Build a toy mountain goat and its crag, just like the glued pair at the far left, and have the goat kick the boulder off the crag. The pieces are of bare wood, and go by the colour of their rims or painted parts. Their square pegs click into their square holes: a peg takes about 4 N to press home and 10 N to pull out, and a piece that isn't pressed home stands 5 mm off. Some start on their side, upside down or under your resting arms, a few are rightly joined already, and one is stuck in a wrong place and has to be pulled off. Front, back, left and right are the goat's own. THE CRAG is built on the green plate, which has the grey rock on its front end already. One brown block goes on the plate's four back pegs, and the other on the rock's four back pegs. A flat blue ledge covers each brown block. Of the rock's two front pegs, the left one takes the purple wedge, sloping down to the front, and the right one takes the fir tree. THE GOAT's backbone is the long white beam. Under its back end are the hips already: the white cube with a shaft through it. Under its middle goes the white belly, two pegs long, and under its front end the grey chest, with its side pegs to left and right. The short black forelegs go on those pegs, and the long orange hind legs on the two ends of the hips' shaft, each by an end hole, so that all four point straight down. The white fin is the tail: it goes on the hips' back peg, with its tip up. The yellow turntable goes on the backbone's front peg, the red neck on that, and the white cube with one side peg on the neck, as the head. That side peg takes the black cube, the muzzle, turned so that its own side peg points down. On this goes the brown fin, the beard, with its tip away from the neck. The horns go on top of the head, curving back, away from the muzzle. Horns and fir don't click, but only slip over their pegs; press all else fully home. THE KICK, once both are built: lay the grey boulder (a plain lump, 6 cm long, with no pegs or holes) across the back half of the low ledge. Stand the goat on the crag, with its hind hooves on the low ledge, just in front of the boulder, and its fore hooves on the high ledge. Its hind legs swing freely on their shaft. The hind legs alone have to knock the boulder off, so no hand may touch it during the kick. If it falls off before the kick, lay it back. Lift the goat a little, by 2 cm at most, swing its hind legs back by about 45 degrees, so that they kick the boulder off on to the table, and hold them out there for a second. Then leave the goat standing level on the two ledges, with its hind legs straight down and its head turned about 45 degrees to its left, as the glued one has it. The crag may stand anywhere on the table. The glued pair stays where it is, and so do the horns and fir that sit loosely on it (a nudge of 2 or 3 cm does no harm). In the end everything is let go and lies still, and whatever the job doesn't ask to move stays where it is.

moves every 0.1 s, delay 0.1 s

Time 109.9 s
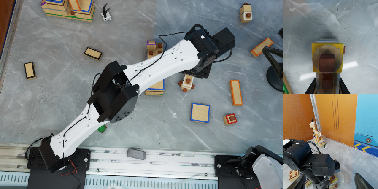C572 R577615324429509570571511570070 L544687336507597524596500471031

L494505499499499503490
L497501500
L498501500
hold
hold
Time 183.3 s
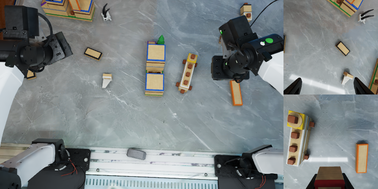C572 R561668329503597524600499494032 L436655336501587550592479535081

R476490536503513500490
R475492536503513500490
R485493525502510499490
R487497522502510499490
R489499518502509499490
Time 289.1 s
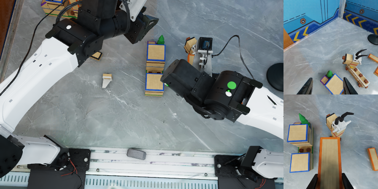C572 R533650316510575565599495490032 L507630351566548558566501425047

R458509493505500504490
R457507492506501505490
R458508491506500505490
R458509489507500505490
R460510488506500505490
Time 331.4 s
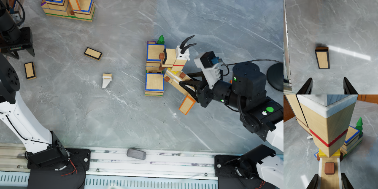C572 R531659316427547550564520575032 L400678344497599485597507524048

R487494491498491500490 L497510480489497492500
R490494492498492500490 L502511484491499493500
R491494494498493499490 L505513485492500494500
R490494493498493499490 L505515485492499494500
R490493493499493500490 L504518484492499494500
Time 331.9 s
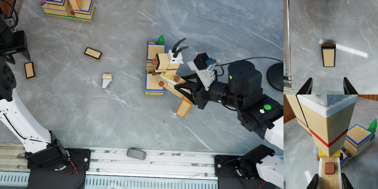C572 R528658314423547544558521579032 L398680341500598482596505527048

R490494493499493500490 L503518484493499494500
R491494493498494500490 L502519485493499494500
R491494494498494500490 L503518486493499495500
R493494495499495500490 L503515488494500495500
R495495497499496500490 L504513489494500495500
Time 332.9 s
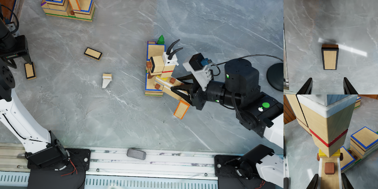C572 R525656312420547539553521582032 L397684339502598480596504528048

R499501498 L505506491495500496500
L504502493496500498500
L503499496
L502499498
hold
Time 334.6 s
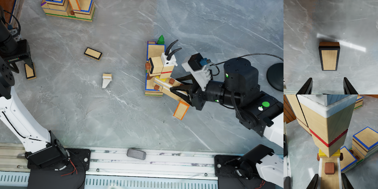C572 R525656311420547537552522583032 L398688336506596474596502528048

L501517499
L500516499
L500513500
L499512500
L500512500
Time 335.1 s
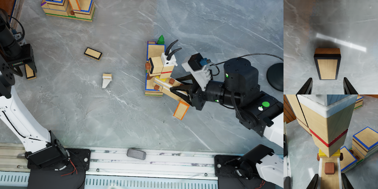C572 R525656311420547537552522583032 L399692336506596474596502528048

L500513499
L500513499
L500511499
L500508500
L500506500
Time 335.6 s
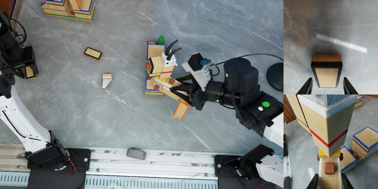C572 R525656311420547537552522583032 L399695335506596474596502528048

L500504500
L500504500
L500504500
L500503500
L500502500
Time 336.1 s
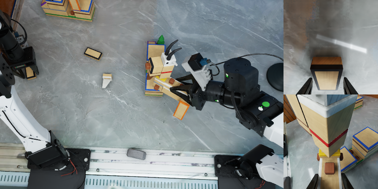C572 R525656312420547537552522583032 L399696335506597475596502528048

hold
hold
hold
hold
L500500499500500499460
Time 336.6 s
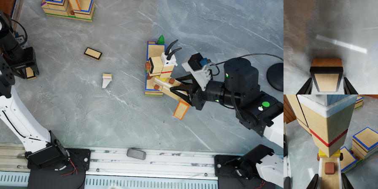C572 R525656312420547537552522583032 L399696335505597475596502528048

L500500499500500499460
L501500500500500500469
L501500500500500500469
L500500500500500500469
hold
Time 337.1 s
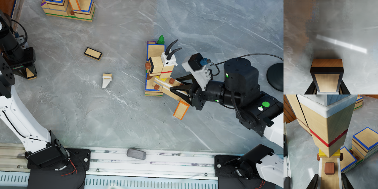C572 R525656312420547538552522583032 L399696335505597475596502528032

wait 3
L500491500
R500500500 L500482500
L502468501501501501490
L503454503502503502490
L502458503503502503490
L510460506507507507490
L518465507510511510490
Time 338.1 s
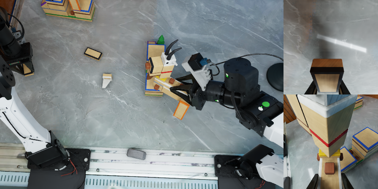C572 R525656312420547538552522583032 L400688336504597476596503527032

L524470510513515513490
L523474513516516515490
L519478515519515516490
L517480517520515516490
L518479518522514515490
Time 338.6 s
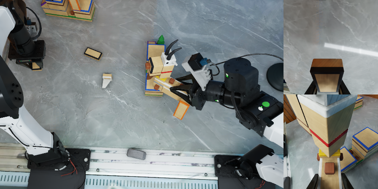C572 R525656312420547538552522583032 L412681337487599492599514506032

L519478520523514515490
L520477519525514514490
L520475519526514514490
L522474518527513513490
L523473519528512512490
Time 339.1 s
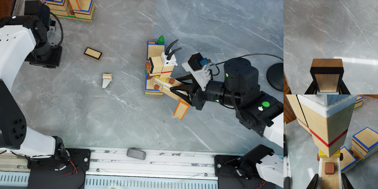C572 R525656312420547538552522583032 L424676338475595518596527490032

L529476518527510510490
L534478518525508508490
L534480517523506505490
L535482515522504502490
L535482512521502500490
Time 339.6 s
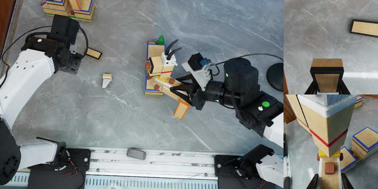C572 R525656312420547538552522583032 L439674338473587542590537480032

L539482510521501499490
L527482511518499498490
L527483508518498497490
L529482505518499495490
L538482501520501495490
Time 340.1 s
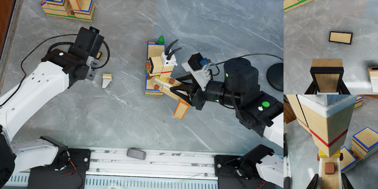C572 R525656312420547538552522583032 L453674337477581554589540478032

L529482503517500494490
R504500502500500499490 L527482502517498493490
R508501504500500498490 L529481500518498491490
R511502505500499497490 L537482495519501490490
R509501504500499497490 L529482498516500491490
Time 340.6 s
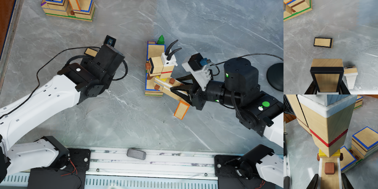C572 R526657312421548538553521582032 L467673332486575564589539475032

R518500505499497496490 L526481497516499490490
R527498506500495495490 L529480494517499488490
R536498508499495493490 L535481487517501487490
R525499501499494495490 L527481493515500488490
R525498493497491497490 L525480493514499486490
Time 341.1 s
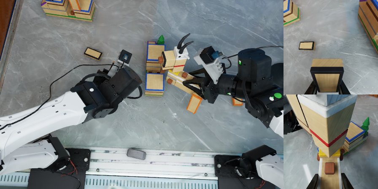C572 R537657318426554541556516581032 L480673324497569572589535470032

R530495489496490499490 L526480489515500484490
R539491491496492501490 L533479481515502483490
R526491488497492502490 L525480487513501485490
R511493485497490504490 L523479488512499483490
R502493486496490505490 L522480484512500481490
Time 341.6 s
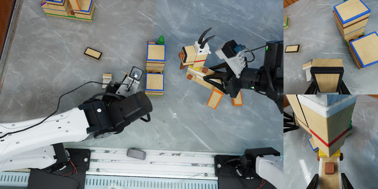C572 R550655319427557539555514582032 L489672316509563577590528467032

R502491492497491507490 L528480476512502479490
R488494497498493506490 L529480473511503478490
R471499498498493505490 L526479476510502477490
R457504498498494504490 L524479477509501476490
R467505500497497502490 L517479486507499480490
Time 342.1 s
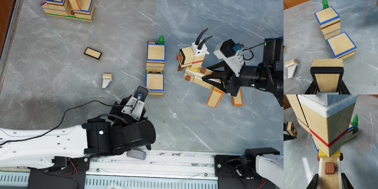C572 R543654320422554531545515588032 L498671302528554579589516458032

R474507502497502502490 L517481502506498482490
R477506502497504503490 L517484514505497484490
R476506501497503503490 L517487518505498486490
R477506499497502503490 L519489516504500488490
R486504502498503502490 L517488511503501489490
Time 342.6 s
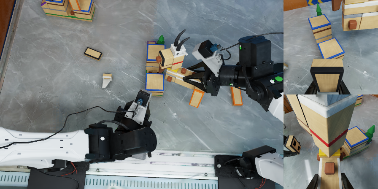C572 R532656320420552530544516588032 L503670303533549581591507459032

R490504501498503502490 L516488511503501490490
R491504500498503502490 L513489511502500491490
R491505498498502502490 L511490512502500493490
R491505497497501502490 L510490512502500494490
R492505498497501502490 L511489511502501494490
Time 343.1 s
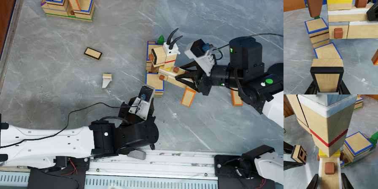C572 R528655320420550532545517588032 L506671306535548581591505458032

R492505498 L511489511502501493490
R493505498 L512488511503500493490
R496505498 L511487508503500493490
R499505499 L509486506503500493490
R501505499 L508484504502500493490
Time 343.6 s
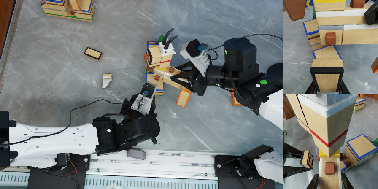C572 R525655320419549532545518587032 L507672309535548581590505458032

R501505498 L507484505502500493490
R501505498 L507484505502500493490
R501504498 L507484504503499493490
R500502499 L507485503503499493490
L506486503502500494490
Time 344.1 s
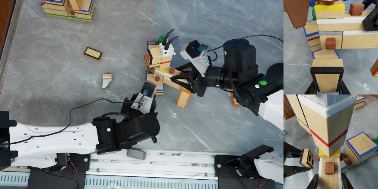C572 R525656320419550532546519587032 L508671309536547581591503458032

L504489502502500496490
L503491501501500497490
L501496501
hold
hold
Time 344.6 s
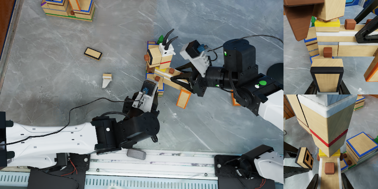C572 R525656320419550532546519587032 L509668310538544581590500457032

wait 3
L501502503
L502503505
L504503507
L506504506499501500490
L507505505
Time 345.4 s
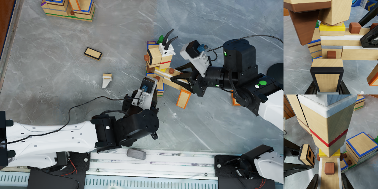C572 R525657320419550531546519587032 L509668312537543582591500459032

L508506506
L507505504
L506505502
L505504499
L505504499
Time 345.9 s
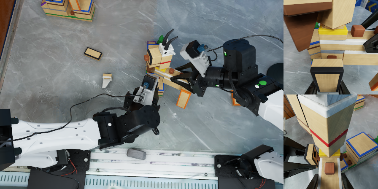C572 R525657320419550531546519587032 L510668314537543582591499459032

L504504499
L504504499
L503504499
L502502499
hold
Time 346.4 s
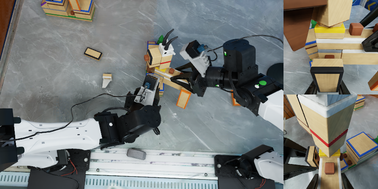C572 R525657320419550531546519587032 L511669313538544581591499458032

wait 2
L501500499
L502501498501501500490
L502501501
L501502504
L500502505
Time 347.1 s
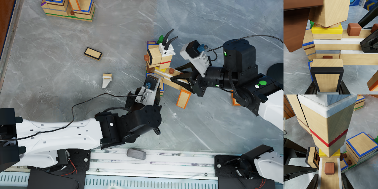C572 R525657320419550531546519587032 L512669313539544581590499457032

L500502504
L499502503
L499502502
L499501502
L499501502
